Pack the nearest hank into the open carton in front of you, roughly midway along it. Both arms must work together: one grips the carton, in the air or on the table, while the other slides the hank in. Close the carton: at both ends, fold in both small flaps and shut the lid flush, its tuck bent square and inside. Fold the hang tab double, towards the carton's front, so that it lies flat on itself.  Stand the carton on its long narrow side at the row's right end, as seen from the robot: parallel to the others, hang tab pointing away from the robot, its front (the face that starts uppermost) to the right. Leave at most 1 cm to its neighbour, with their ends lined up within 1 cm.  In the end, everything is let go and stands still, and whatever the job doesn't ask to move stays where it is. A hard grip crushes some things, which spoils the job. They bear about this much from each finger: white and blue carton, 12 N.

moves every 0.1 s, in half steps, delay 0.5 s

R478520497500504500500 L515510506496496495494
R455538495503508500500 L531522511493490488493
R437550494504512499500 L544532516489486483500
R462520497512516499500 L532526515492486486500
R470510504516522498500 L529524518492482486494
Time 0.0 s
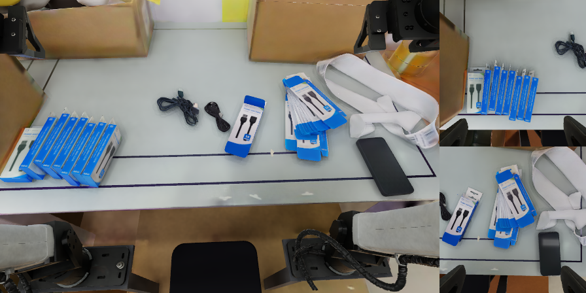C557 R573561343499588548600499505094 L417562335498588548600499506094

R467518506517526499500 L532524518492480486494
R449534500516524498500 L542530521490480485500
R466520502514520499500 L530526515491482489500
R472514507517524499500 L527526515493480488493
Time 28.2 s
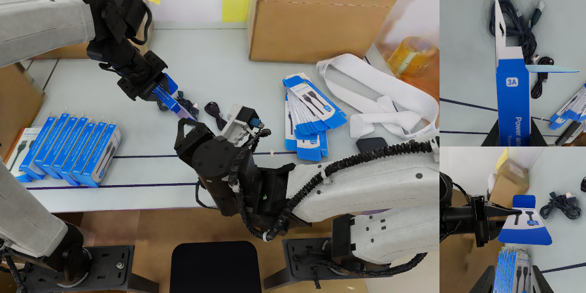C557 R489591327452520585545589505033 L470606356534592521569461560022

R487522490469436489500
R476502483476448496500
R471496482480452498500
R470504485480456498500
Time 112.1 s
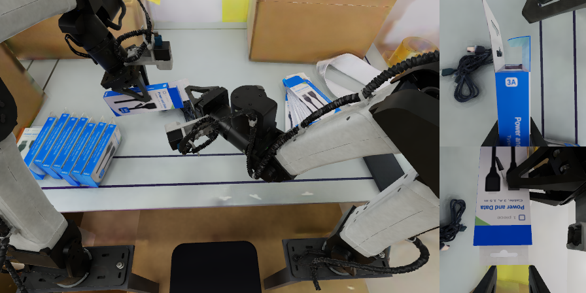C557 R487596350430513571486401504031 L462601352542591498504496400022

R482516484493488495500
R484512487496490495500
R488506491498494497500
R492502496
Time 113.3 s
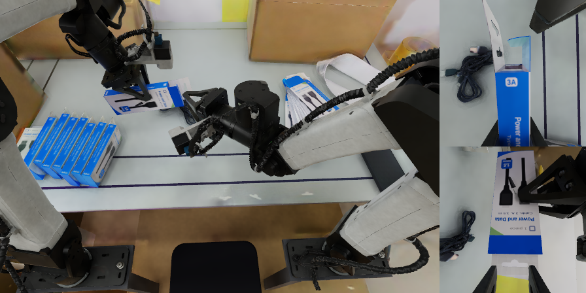C557 R484599347424517563483402507031 L462600353542591499504496400022

R497498525498486501500
R497502522497488500500
R501512524496492498500
R498520517495494497500
R500522516495496497500
R501520514
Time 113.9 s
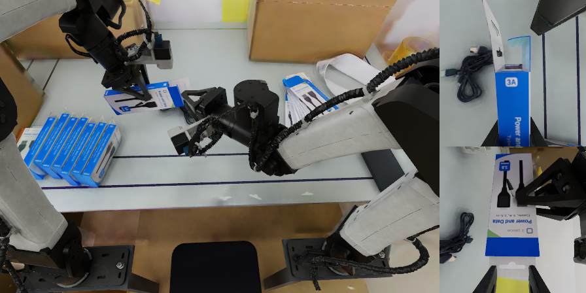C557 R483597348422515561484401505031 L462600353542591499504496400022

R499518511
R496516514
R491516515
R494516512
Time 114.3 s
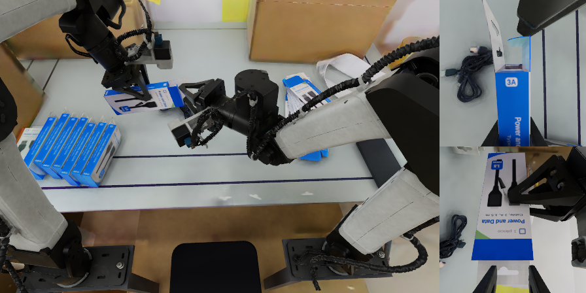C557 R482597352420515558485401505031 L462600353542591499504496400022

R492516509
R491516507 L504500499
R493516508 L504500499
R494514505 L504500499
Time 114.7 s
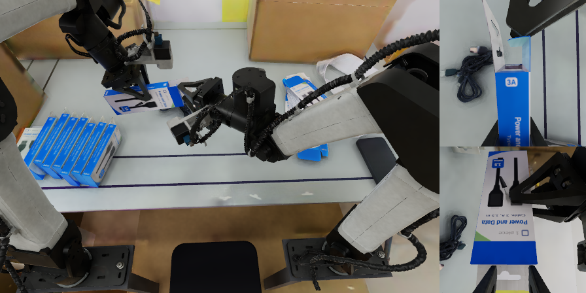C557 R481597353420515558485401505031 L462601353542591499504496400022

R496514501 L504500499
R497514500 L504500499
R497514500 L504500499
R497514500 L504500499
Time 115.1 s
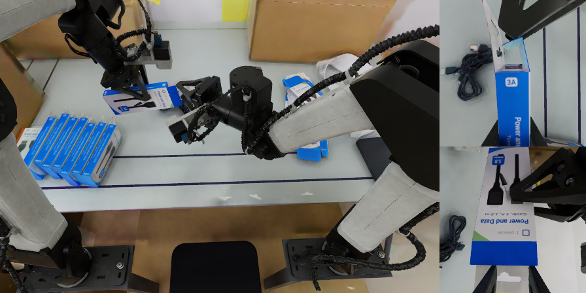C557 R480597354420516559484401505031 L461601353542591499505497400022

R497512500 L504500499
R498510497 L504498499
R498508497 L504498499
R498506497 L504496499
R498506497 L504498499
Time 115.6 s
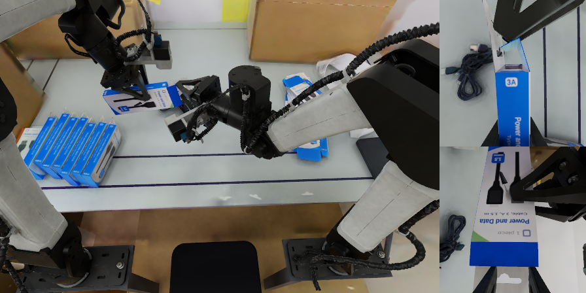C557 R480598355421516559484401505031 L461601353542591499505497400022

R498504497 L504498499
R499504496 L504498499
R499504496 L504498499
R499504496 L504498499
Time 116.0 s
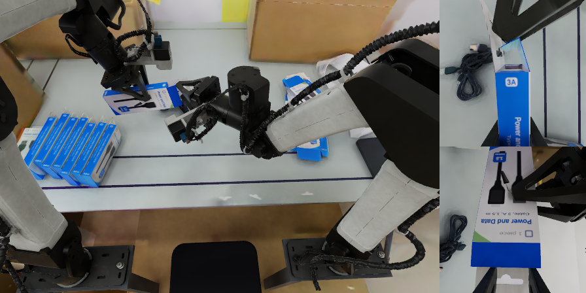C557 R480599355421517559484402506031 L461601353542591499505496400022

R498504497 L504498499
R499502496 L504498499
R500502497 L504498499
R499502496 L504498499
R499504496 L504498499
R500502497 L504498499
R500502497 L503498500
R499504493
R501504492
R502504486
R502506483
R503506485
R503506485
R504504486 L502498503
R503506488 L502498503
R503506488
R503506488
